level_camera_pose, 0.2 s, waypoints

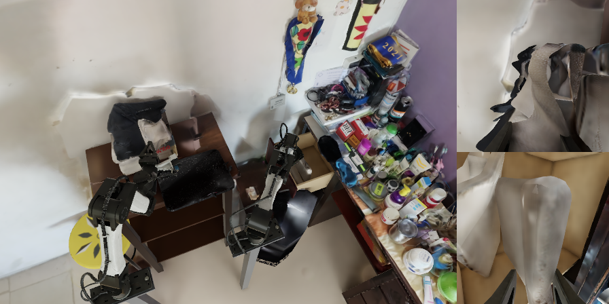R 389 1455 883, 57 78 25, 70 -63 33, 38. L -303 1014 673, -5 -13 99, -1 99 13, 42. Camera 1678, 0 84 54, 100 0 0
R597864471557578525570437533038 L424753418495487599499599513042

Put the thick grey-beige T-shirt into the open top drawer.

R597864471557578525570437533062 L425753418495487599499599513077
